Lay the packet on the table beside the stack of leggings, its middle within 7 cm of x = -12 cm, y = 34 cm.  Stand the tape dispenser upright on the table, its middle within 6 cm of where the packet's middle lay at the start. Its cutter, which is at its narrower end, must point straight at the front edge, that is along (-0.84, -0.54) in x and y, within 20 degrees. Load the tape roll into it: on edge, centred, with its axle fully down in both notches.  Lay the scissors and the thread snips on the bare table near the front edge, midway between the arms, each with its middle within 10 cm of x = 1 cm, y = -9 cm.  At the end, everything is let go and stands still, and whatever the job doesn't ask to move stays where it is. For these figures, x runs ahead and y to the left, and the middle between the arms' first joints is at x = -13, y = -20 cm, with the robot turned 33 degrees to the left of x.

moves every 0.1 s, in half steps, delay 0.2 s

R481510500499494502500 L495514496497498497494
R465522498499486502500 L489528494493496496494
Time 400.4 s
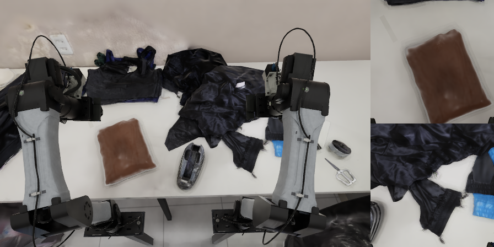C557 R564634351499587550600500502092 L426636348497587549600502502092

R420542504501470504500 L480560491486492485483
R384554511506456506500 L470582490484488478485
R359562517509446510500 L468602489482488473478
R351568516509444511500 L473608493481490468484
R346570517508444513500 L474610495480490466477
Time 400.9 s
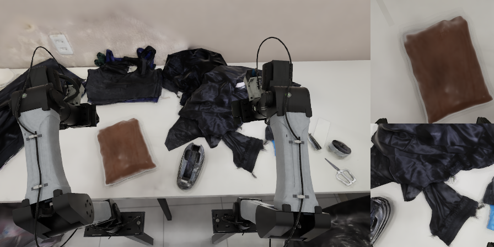C557 R551642353490586550598500520092 L422647345501592540599495509069

R345572514508444513500 L474610495481490464483
R347574515508442513500 L474610495483492464477
R346582517505440510500 L473608493484492465484
R347592515501438509488 L472606495484492465478
R347592515503436510488 L474604495484490465484
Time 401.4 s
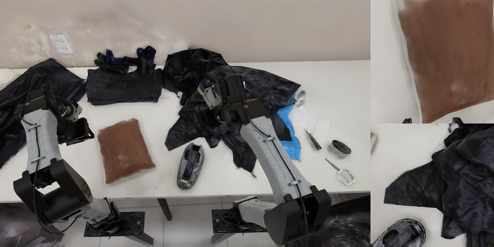C557 R516657361461578549580502561092 L414674343520595523594475523028

R350594512503432510476 L477590499489492471487
R351598508504428512481 L482576498492494474493
R368594503502432511469 L487550502498496482492
R384582498502436511477 L490534503500498487500
R399562499506442515468 L496516505503500492500
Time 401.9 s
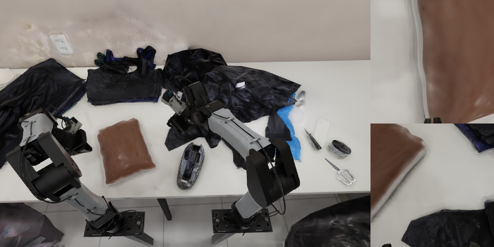C557 R488675367441573534552502586057 L409692342535593514586462533002

R403540507511446518477 L496506505504500495500
R415528502509452518479 L496502505504500495500
R426524500507456515489 L496502505
R442510497506466515488 L496502505
R454500499506472513494 L496500505
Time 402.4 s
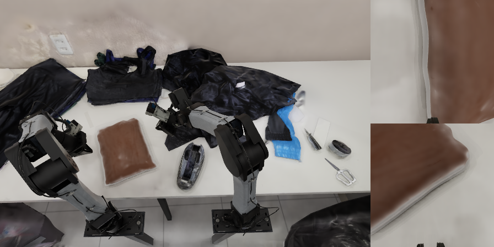C557 R472692368430570513522503598009 L408695342538592513585460534000

R465490497505480510500 L496498505
R473488497505486510500 L497498503
R479490495502492507500 L497498503
R480492495500494506500 L497498503
R482492496500494506500 L497498503
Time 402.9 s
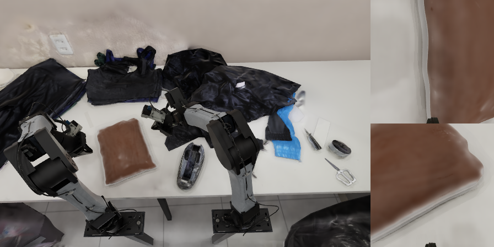C557 R467694369427568507510501599000 L408695342540591514584458534000

R482492496500494506500 L497498503
R485494499501496504500 L497498503
R490496499 L497498503
R496498501 L497498503
L497498503
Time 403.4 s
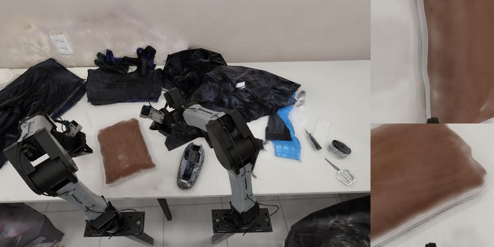C557 R466693368425566505508502600000 L408695342540590514584457534000

L497498503
hold
hold
hold
hold
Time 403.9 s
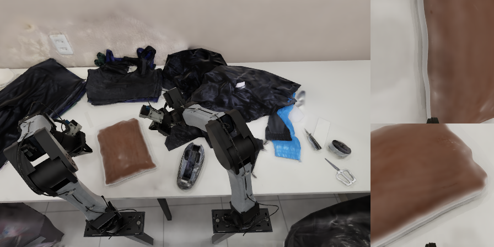C557 R465693368425566505508501600000 L408695342540591515584458534000

R501510498 L503510497
R501518496498500499500 L506520494498500499500
R501542490 L512548489
R501564485493500496500 L521574482493500496500
R501582477491500495500 L527584476490500492500
R505592472490500492500 L527578476490500492500
R507582475489502494500 L523556482491500495500
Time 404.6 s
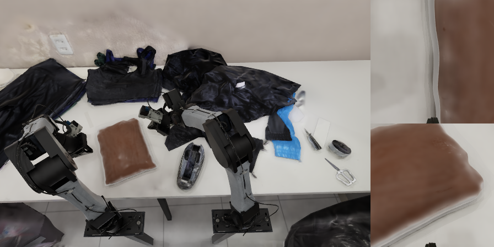C557 R463696370423564507507498600000 L406702344537591518585459532000

R508570477491502495500 L520540484493500496500
R508552482493504496500 L520524484493498496500
R510540482493504496500 L521518482493498496500
R510530482492504493500 L523514482492500493500
R512526485492504493500 L521514482492500493500
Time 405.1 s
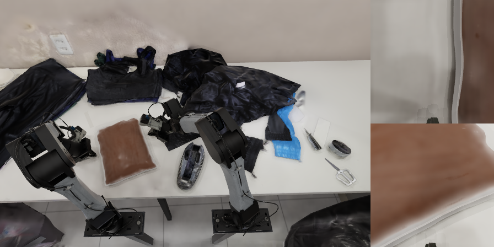C557 R462707368423563506506498600000 L407710344537591518585459532000

R513526486492504493500 L521512482491500495500
R513526486492504493500 L520510484493500496500
R515524486492504493500 L518508485495500496500
R515524488494504494500 L511504491
R512520489494502494500 L508500496
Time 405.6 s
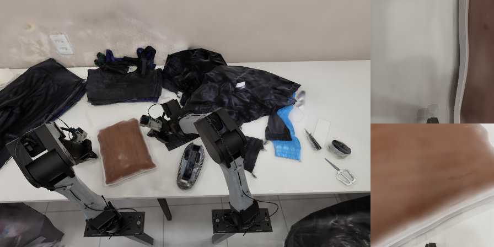C557 R461708368423563506506499600000 L408711342538591516585458533000

R509514492496502494500
R505508498
R503504499
R503502499
hold
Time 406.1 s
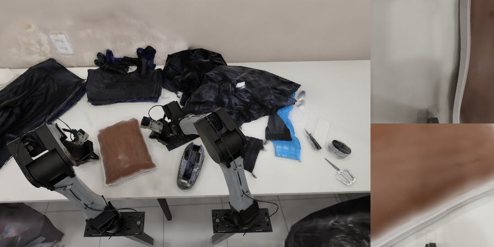C557 R463710367425565505507501600000 L409712341539591515584458534000

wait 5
R498500499 L499498502
R496500499 L501498503
R486500493 L513498506
R476500490 L522498510
R470500488 L527500514
R468498493 L527500514
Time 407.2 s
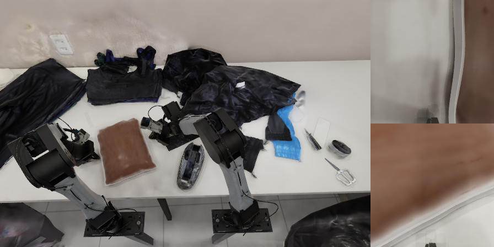C557 R462710365425566504507502600000 L411711342539591515585458533000

R478494503 L518494510
R480492502 L516488508
R478490501502500505500 L514476509
R477486500504498506500 L511464510504498495500
R463486498504498506500 L496458511504500495500
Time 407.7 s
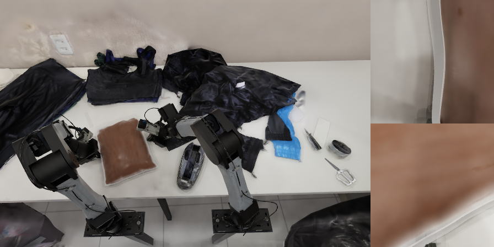C557 R460712364426568505509503600000 L413711343536592514586461534000

R447484494502496507500 L477454518508500496500
R423482490502494507500 L450464521510500497500
R405480488501494509500 L432474521511502498500
R391480484501494509500 L416488516512504496500
R385480484499494508500 L412500510508506494500
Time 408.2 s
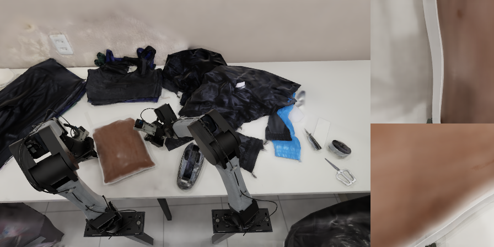C557 R455712365427568507510501599000 L410705341536592512585462537000

R379480484500496506500 L407504506506506494500
R375478482500496506500 L403502507508508496500
R375480482500496506500 L398502507508508496500
R374480480499496508500 L399504505508508496500
R380480480499496508500 L405508505508508496500
